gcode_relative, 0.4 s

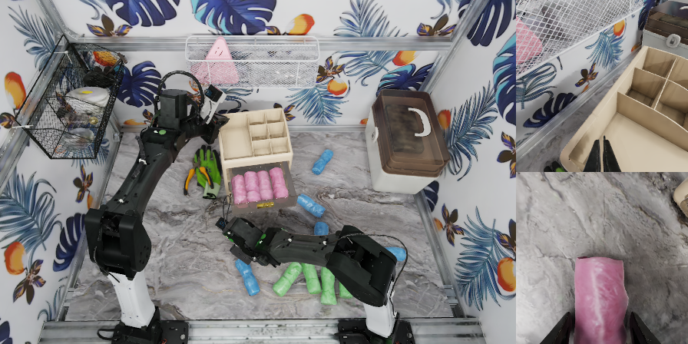R 268 61 24, 44 26 -86, 79 -58 23, 52. L 532 113 296, 63 -64 -44, -73 -69 -4, 5. Camera -86 26 944, 56 -1 -83, -1 -100 1

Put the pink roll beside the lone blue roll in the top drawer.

T1 G91 G1 X0.5 Y-0.6 Z-2.4 A0.1 B-0.2 C-0.2 S47.0
T2 G91 G1 X0.0 Y-0.8 Z-0.5 A0.4 B0.1 C-0.1 S5.4
